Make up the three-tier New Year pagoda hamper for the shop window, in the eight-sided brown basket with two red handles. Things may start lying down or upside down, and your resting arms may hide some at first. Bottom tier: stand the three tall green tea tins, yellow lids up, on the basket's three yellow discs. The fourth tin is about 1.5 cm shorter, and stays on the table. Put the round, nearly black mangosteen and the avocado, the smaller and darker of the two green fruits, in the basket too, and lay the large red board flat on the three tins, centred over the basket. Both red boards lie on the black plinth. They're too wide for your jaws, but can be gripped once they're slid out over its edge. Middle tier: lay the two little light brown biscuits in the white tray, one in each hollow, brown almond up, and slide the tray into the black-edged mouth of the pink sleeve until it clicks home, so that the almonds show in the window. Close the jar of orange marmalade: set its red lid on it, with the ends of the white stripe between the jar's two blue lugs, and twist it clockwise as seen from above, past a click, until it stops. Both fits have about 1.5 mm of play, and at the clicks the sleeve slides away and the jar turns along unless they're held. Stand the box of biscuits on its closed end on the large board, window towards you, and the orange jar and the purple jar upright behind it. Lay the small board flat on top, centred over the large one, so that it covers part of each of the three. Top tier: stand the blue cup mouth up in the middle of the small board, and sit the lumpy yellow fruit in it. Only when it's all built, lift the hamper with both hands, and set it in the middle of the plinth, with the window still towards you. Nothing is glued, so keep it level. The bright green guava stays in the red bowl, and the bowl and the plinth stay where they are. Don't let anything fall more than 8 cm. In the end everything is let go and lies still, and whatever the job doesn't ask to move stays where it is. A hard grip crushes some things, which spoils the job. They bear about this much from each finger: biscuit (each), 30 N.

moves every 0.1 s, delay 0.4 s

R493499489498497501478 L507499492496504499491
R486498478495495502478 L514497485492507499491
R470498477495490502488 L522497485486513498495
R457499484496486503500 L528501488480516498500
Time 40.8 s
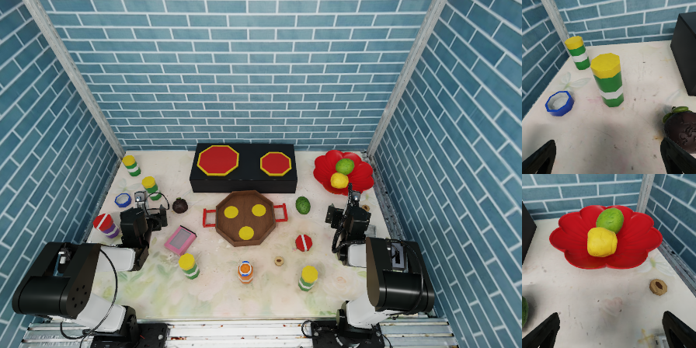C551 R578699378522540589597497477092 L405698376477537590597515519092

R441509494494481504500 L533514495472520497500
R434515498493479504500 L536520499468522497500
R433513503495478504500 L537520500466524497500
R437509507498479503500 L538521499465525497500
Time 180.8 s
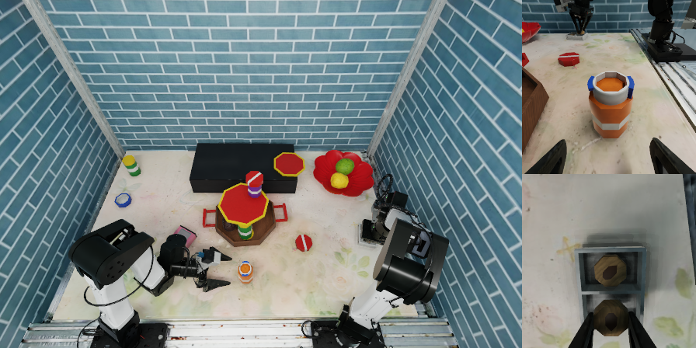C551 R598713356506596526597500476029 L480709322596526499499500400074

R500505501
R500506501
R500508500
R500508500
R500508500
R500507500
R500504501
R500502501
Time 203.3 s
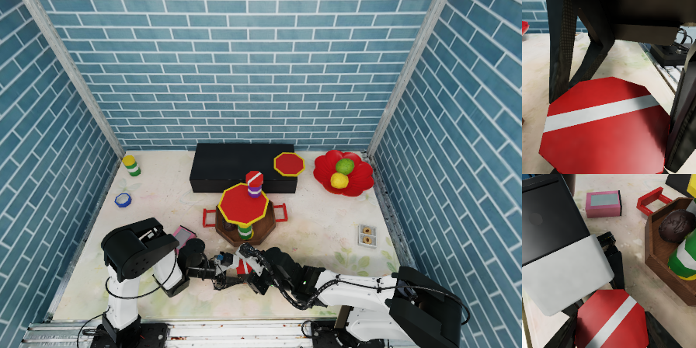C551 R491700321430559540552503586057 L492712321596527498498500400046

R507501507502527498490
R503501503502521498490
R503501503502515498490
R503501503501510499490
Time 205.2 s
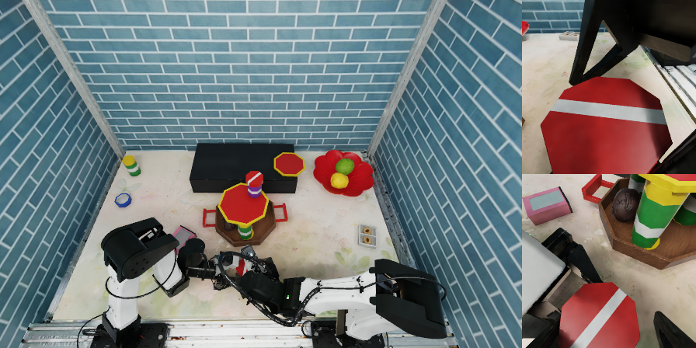C551 R493702323458562567584499554077 L492712321596527498498500400046

R495485502502500504500
R498493502
R498494502
R498494502
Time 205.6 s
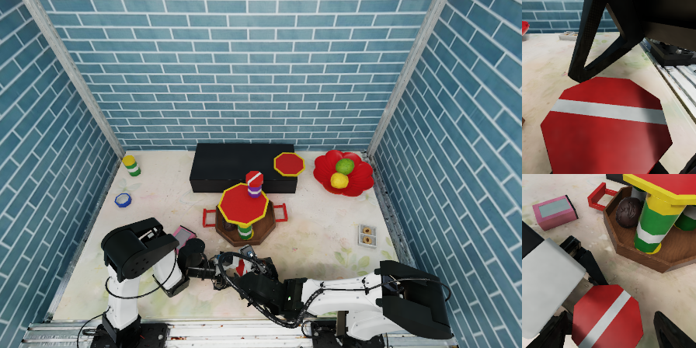C551 R491699322455559567584502555077 L492712321596527498498500400046

R498494502
R498494501
R499495501
R499497501
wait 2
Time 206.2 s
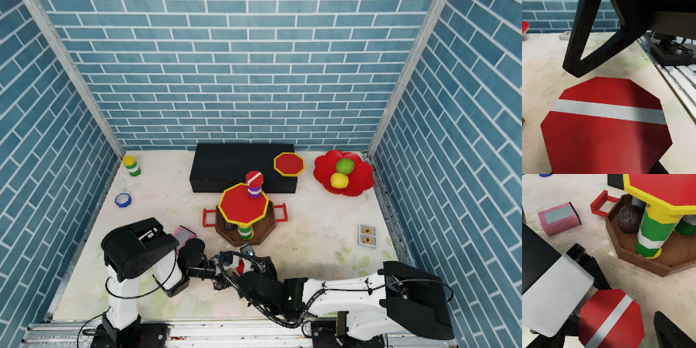C551 R490697322454558568584502554077 L492712321596527498498500400046

hold
R507486495499501499500
R514472491498503497500
R536474491497508495500
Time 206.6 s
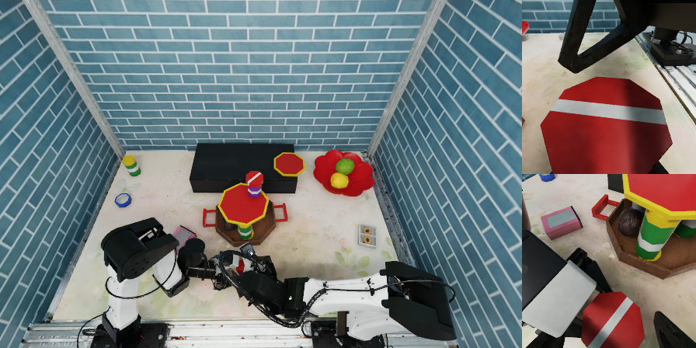C551 R490696322454557568584503554077 L492712321596527498498500400046

R556488493495512491500
R575511497491513487500
R583524497488511484500
R586527500488510485512 L500486504500497501490
R586530498487508485512 L501472509500495501490
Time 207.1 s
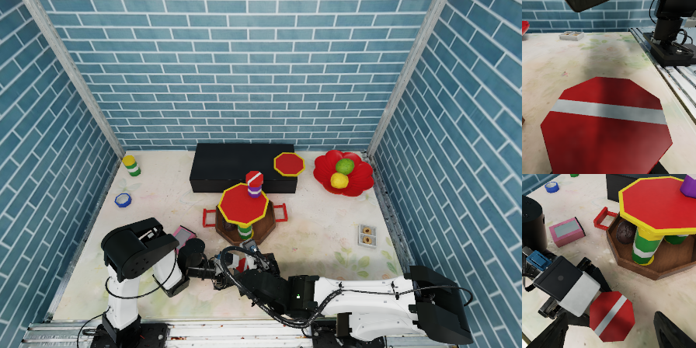C551 R494686320454556569585505552077 L492712322596527498498500400046

R575527497489506488507 L501456513501493501490
R564525496490504490500 L502445517503492499490
R549523495491502492500 L501443516502492500490
R539522496491500494500 L500443516501493500490
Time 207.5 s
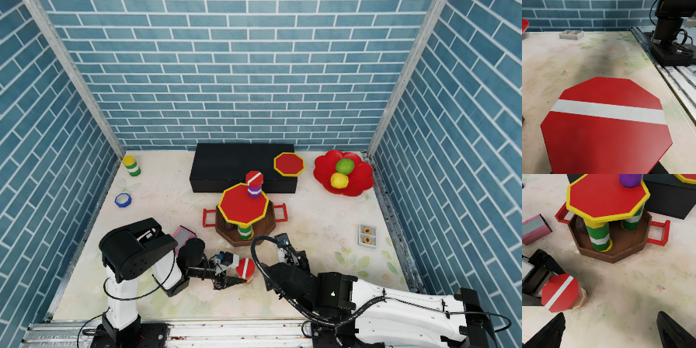C551 R513683322465561571591504541082 L492712321596527498498499400046

R528518498494498497500 L498439513501496500490
R521514500496497499500 L497435509501499499490
R515511501498495500500 L495435521501499499490
R512510502499494500500 L494436531501498499490
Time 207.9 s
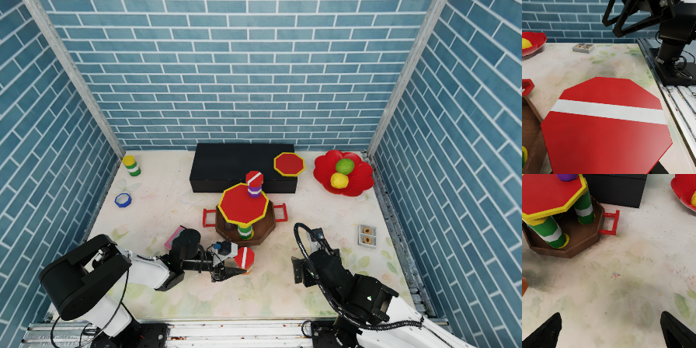C551 R537684326479564574597503525089 L492695324596528505505500400046

R512512503498495500500 L492445549503497499490
R510514503496494500500 L490452559505497498490
R510512505497494501500 L488466569506497498490
R511510506499495502500 L488479575506496498490
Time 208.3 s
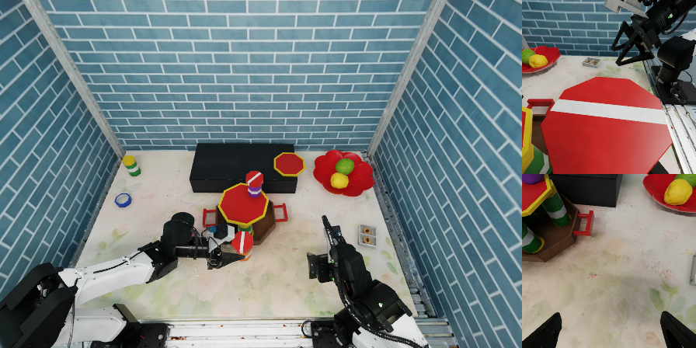C551 R549684329486564576599502516089 L491676329596528508509499400046

R513508508501495502500 L488485576507496498490
R514506511503495502500 L488484576508496498490
R519505514505496501500 L489477575512497497490
R523503517507496500500 L490471573515498495490
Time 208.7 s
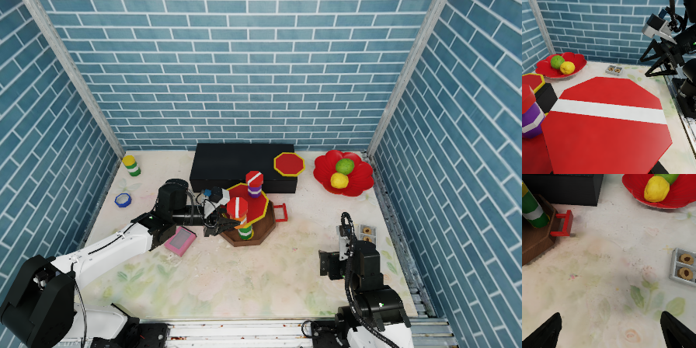C551 R558685330493565576600500510089 L487664350594528517518498402046

R535505520509499498500 L494490553513499496490
R545507523511502497500 L497512533509499497490
R552518520510508496500 L501523511504502498490
R555526517510513496500 L502524502502503499490
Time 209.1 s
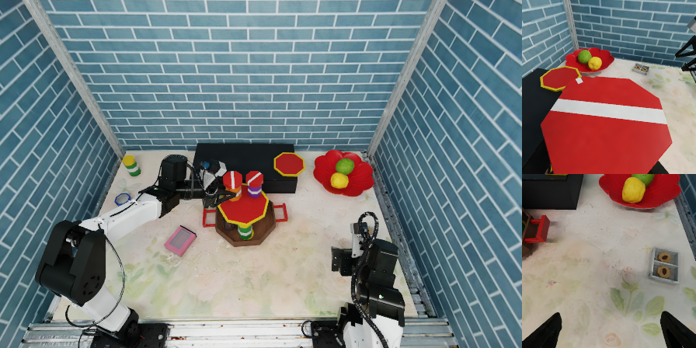C551 R568686333500563577600499501089 L482665375592530525527497404046

R542528516510511496500 L502511501504503498490
R533526517510509497500 L503498503507503497490
R521522519509507498500 L503489504509503497490
R516520519508507499500 L503488505509503497490
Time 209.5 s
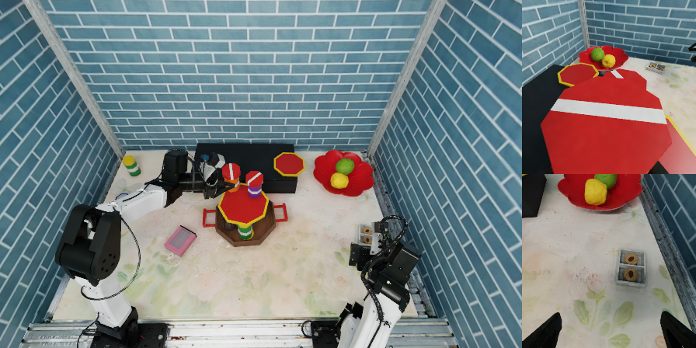C551 R586691337513561578599497487089 L480672384591530527530496405046

R505521515504504501500 L503488504509503497490
R496523511501501504500 L503488504508503497490
R495514507501500503500 L503490504508503497490
R495508503 L502492504506502498490
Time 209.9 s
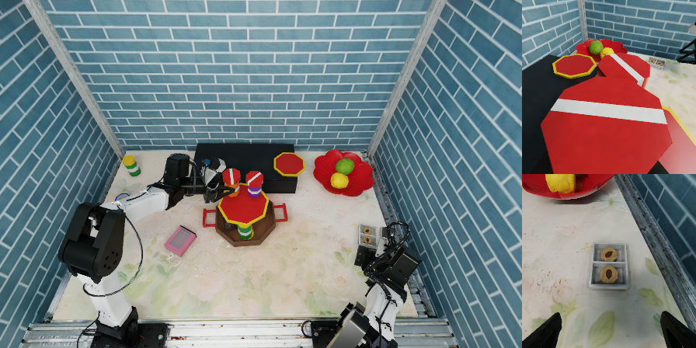C551 R595702340520560577597497477089 L480676383591532527530494405046

R495503501503499501500 L501494503505501499490
R494504499502499502500 L500495503
R492506498501498503500 L499496503
R492507498501498503500 L499497502
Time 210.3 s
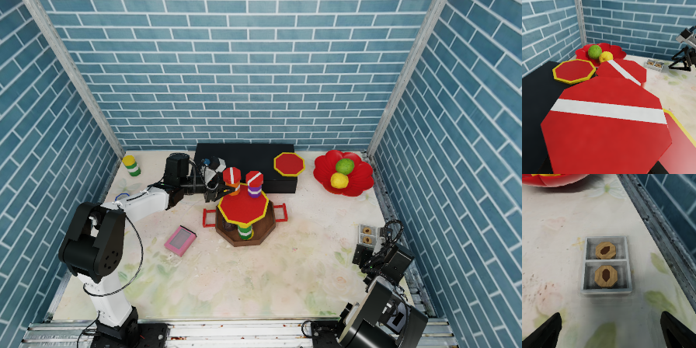C551 R596710344522562575596499473089 L480675384592529526528497404046

R492506498501498503500 L499497502
R494503500501498503500 L499498502
R496500501 L499498502
R498499501
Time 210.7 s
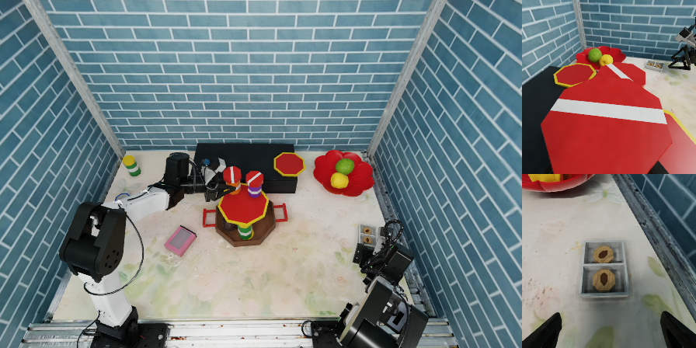C551 R597710344523561576596498473089 L481674384593527526527500404046

hold
hold
hold
hold
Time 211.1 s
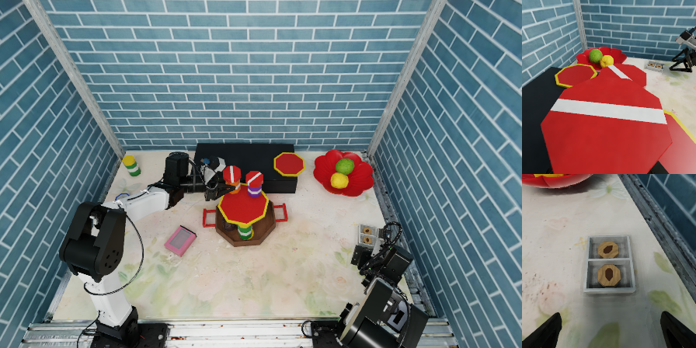C551 R595711343520561577597501474089 L481673384593527526527501404046

hold
L500506500
L500511501501500499490
L499518500500500499490
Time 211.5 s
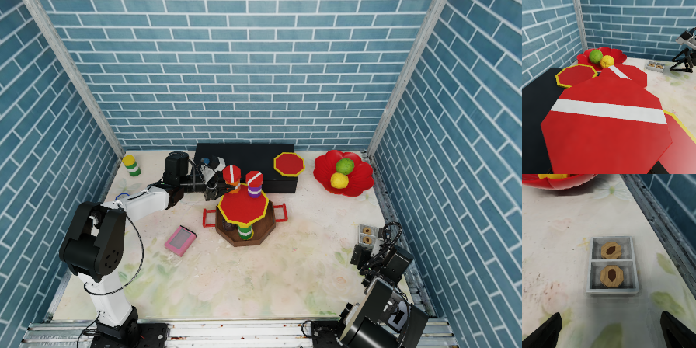C551 R595711344519561577597501475089 L481673385593527526527501404046

L498524499498500500490
L498524496497500500490
L499521495497500500490
L499515494
L500511495
L499509495
